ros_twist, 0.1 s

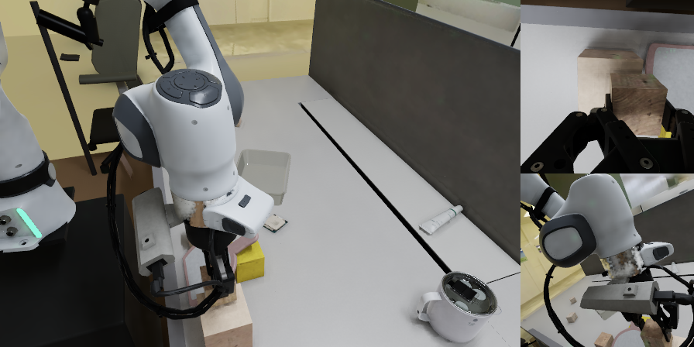R 327 -291 125, 0 0 -100, -1 100 0, 50. Camera 283 -641 607, 25 76 -60, 95 -31 1

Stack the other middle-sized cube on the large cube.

twist: {linear: {x: -0.002, y: -0.016, z: -0.019}, angular: {x: 0.00, y: 0.00, z: 0.00}}
gripper: {position: 0.011}
